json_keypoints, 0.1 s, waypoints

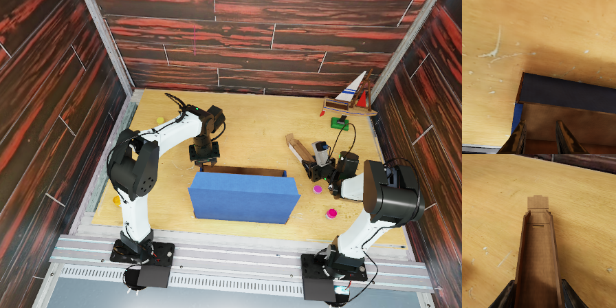R 380 -260 48, 75 44 -49, 50 -87 -1, 44. L 307 130 90, -5 -5 -100, 22 -97 4, 30. Camera -159 16 883, 55 3 -84, 7 -100 1
{"right": {"points": [289.5, -313.4, 106.6, 364.1, -232.8, 48.7, 396.0, -287.8, 48.0]}, "left": {"points": [312.6, 135.8, 209.5, 312.2, 105.3, 90.8, 301.0, 154.0, 88.9]}}

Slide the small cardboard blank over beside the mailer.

{"right": {"points": [310.2, -288.0, 119.4, 368.6, -192.7, 66.0, 410.1, -237.7, 66.2]}, "left": {"points": [326.8, 133.6, 213.5, 330.9, 97.6, 95.5, 313.9, 152.0, 92.2]}}
